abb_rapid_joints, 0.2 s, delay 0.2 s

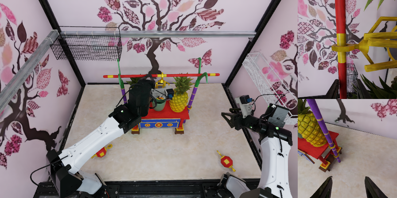R joints -31 59 59 -45 -51 -33, 287 -321 278, 77 44 -45, 47 -88 -6, 54. L joints -46 83 84 -7 -36 86, 376 56 416, 98 -19 -9, -9 1 -100, 29. Camera -118 65 880, 63 -1 -77, -1 -100 0
T_ROB_R: MoveAbsJ [-30.6,59.1,58.7,-44.6,-50.6,-33.3], vmax, fine, tool0;
T_ROB_R: g_MoveTo 53.7;
T_ROB_L: MoveAbsJ [-45.5,83.0,84.3,-7.2,-35.5,86.2], vmax, fine, tool0;
T_ROB_L: g_MoveTo 29.4;

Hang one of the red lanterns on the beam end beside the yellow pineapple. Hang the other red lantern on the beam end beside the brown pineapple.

T_ROB_R: MoveAbsJ [-25.9,59.7,61.3,-60.2,-31.5,-34.6], vmax, fine, tool0;
T_ROB_R: g_MoveTo 65.1;
T_ROB_L: MoveAbsJ [-51.8,76.6,81.4,-11.0,-41.2,85.5], vmax, fine, tool0;
T_ROB_L: g_MoveTo 30.2;
